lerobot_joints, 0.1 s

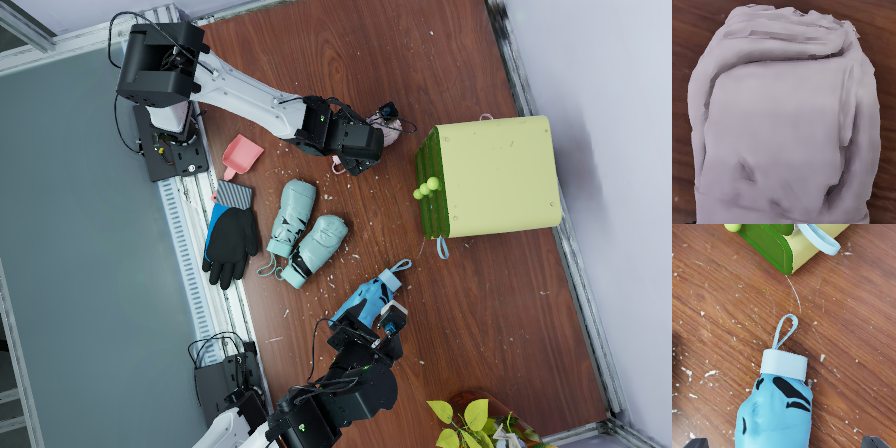R joints 16 67 52 -33 -15 -15, 304 -175 182, 55 41 -72, 60 -80 0, 63. L joints -26 106 62 -24 -18 -36, 379 176 35, 46 12 -88, 24 -97 0, 82. Camera 269 -38 915, 1 6 -100, 97 -25 -1
{"right_j1.pos": 15.7, "right_j2.pos": 67.1, "right_j3.pos": 52.3, "right_j4.pos": -32.8, "right_j5.pos": -14.9, "right_j6.pos": -15.3, "right_grip.pos": 72, "left_j1.pos": -26.4, "left_j2.pos": 105.8, "left_j3.pos": 62.0, "left_j4.pos": -24.2, "left_j5.pos": -18.3, "left_j6.pos": -36.2, "left_grip.pos": 93}

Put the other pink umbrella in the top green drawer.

{"right_j1.pos": 15.7, "right_j2.pos": 67.1, "right_j3.pos": 52.3, "right_j4.pos": -32.8, "right_j5.pos": -14.9, "right_j6.pos": -15.3, "right_grip.pos": 73, "left_j1.pos": -25.6, "left_j2.pos": 108.8, "left_j3.pos": 60.7, "left_j4.pos": -18.7, "left_j5.pos": -18.2, "left_j6.pos": -34.2, "left_grip.pos": 93}
